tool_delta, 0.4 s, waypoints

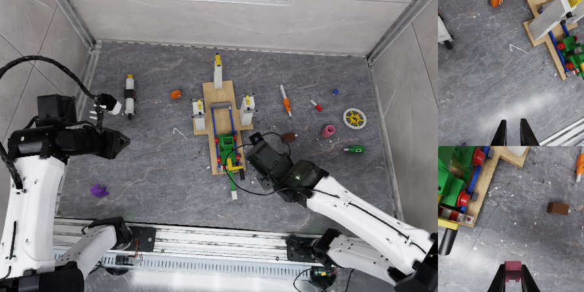R 163 712 198, 5 89 46, 86 -27 44, 17. L -251 631 243, 38 85 36, 91 -27 -32, 14. Camera 829, 1 94 34, 100 -1 0

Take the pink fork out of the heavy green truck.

R454494507519456497486 L500500500500500500499
